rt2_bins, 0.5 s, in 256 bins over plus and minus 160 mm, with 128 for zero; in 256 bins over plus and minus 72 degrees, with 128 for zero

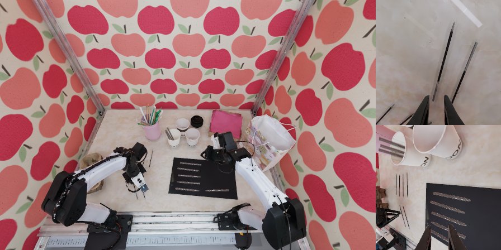R 278 -148 152, 39 53 -76, -4 -81 -59, 20. L 190 199 42, -8 -6 -100, -62 78 0, 18. Camera -114 -48 890, 63 -2 -78, -1 -100 1

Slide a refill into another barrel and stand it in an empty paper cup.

0 64 67 88 110 171 51 186 128 128 128 128 128 128 203
